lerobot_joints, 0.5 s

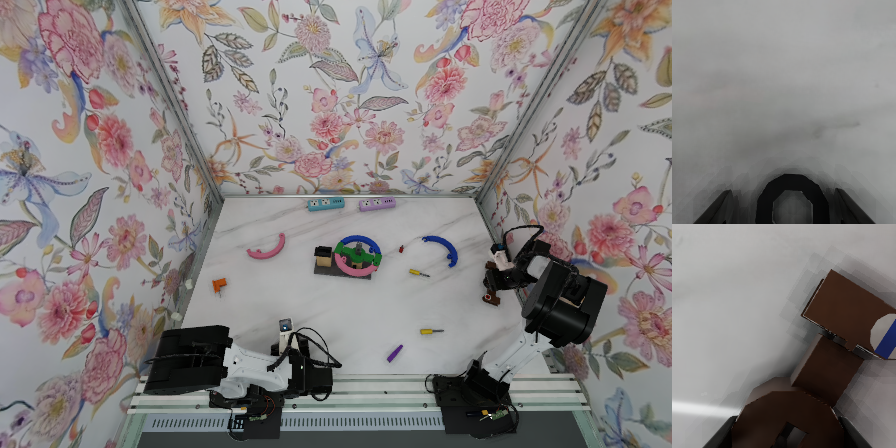R joints -35 104 61 -31 -13 -39, 325 -483 18, 34 3 -94, 11 -99 1, 54. L joints -87 77 19 -40 -49 -101, 134 200 13, 75 14 -64, 18 -98 -1, 56. Camera -128 70 892, 63 -1 -77, -1 -100 0
{"right_j1.pos": -34.6, "right_j2.pos": 104.3, "right_j3.pos": 61.0, "right_j4.pos": -31.1, "right_j5.pos": -12.8, "right_j6.pos": -38.9, "right_grip.pos": 57, "left_j1.pos": -86.8, "left_j2.pos": 77.1, "left_j3.pos": 18.7, "left_j4.pos": -40.4, "left_j5.pos": -48.8, "left_j6.pos": -100.9, "left_grip.pos": 60}

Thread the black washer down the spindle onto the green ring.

{"right_j1.pos": -34.5, "right_j2.pos": 104.2, "right_j3.pos": 60.9, "right_j4.pos": -31.0, "right_j5.pos": -12.8, "right_j6.pos": -38.9, "right_grip.pos": 14, "left_j1.pos": -86.4, "left_j2.pos": 77.0, "left_j3.pos": 18.7, "left_j4.pos": -38.8, "left_j5.pos": -48.9, "left_j6.pos": -99.8, "left_grip.pos": 59}
